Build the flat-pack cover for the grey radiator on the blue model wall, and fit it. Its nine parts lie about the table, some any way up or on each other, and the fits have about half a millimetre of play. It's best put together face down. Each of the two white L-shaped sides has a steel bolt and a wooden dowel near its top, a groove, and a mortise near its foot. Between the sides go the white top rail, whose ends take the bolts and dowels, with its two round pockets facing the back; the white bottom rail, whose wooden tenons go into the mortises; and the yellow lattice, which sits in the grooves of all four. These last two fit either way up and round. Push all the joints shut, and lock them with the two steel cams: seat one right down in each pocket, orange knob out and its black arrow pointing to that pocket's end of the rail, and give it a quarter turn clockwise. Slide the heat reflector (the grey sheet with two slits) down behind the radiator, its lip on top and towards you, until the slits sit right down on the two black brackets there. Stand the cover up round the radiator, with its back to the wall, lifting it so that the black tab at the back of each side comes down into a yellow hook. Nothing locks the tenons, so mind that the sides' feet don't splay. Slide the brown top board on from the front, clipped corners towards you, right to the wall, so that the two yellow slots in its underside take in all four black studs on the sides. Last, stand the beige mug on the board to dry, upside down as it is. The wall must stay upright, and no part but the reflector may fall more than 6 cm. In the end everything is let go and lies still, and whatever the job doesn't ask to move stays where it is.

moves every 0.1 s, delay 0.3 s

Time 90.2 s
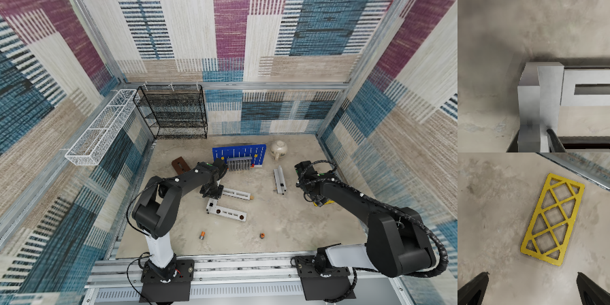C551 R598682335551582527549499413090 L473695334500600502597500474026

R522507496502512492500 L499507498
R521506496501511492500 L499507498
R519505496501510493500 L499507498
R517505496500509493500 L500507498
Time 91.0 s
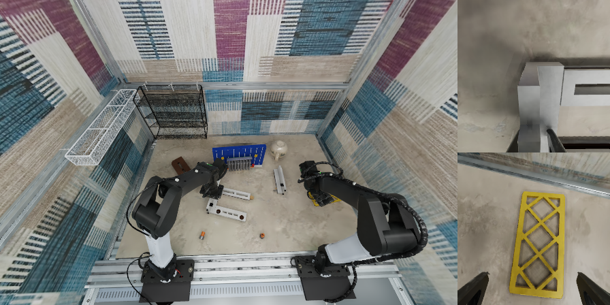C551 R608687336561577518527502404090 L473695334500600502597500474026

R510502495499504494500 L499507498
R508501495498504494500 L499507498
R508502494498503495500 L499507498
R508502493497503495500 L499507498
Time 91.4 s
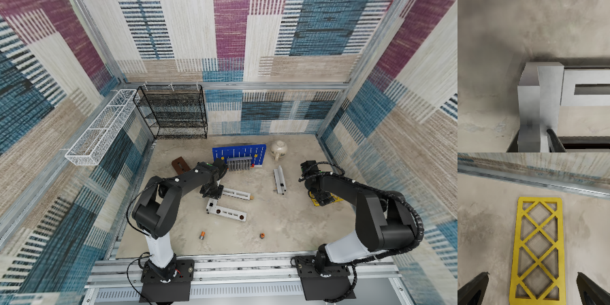C551 R610687337562576517523503403090 L473695334500600502597500474026

R507502493497503495500 L499507498
R506502493497503496500 L499507498
R505502494497502497500 L500507498
R503500495 L499507498
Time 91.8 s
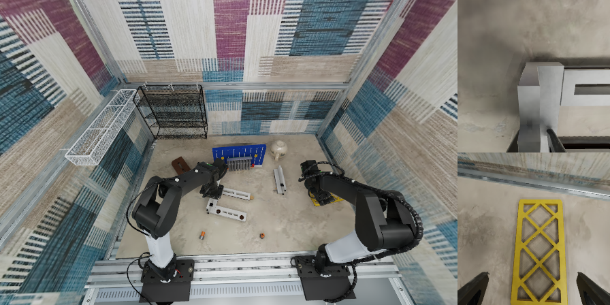C551 R611687337564575517522503402090 L473695334500600502597500474026

R502500496 L499507498
R500501497 L499507498
L499507498
L499507498
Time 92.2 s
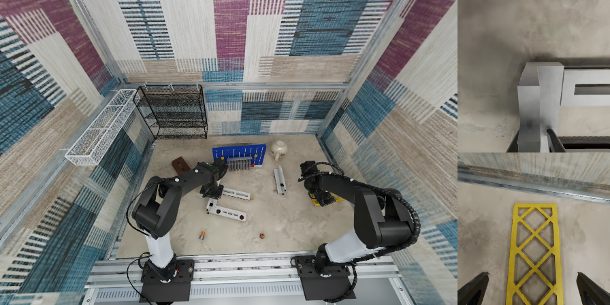C551 R612687336566573514520501402090 L473695334500600502597500474026

L499507498
L499507498
R498509500 L500507498
R498517500 L499507498
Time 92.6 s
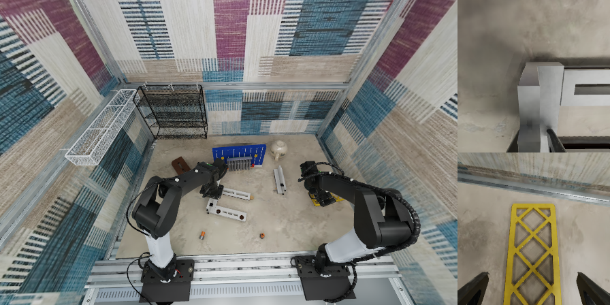C551 R613687335567573514520500402090 L473695334500600502597500474026

R498517500 L499507498
R498517500501499500500 L499507498
R498514503 L499507498
R498514503 L499507498
R498513503 L499507498
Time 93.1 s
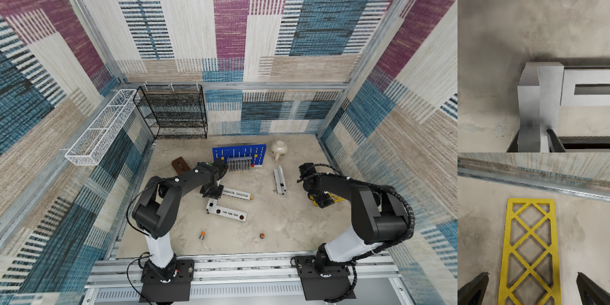C551 R613691334567574512520498402090 L473695334500600502597500474026

R498510503 L499507498
R498509503 L499507498
R499510502 L500507498
R499511501 L500507498
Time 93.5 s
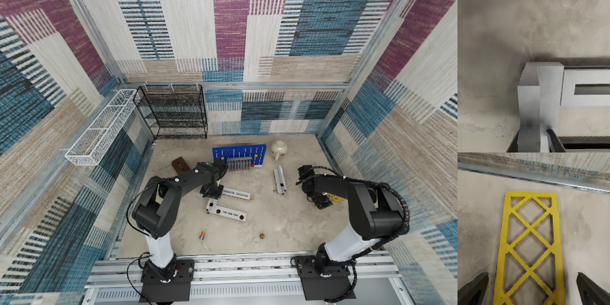C551 R613695335567573512520499402090 L473695334500600502597500474026

R499509500 L499507498
R498505501 L499507498
R498503501 L499507498
R498503500 L499507498
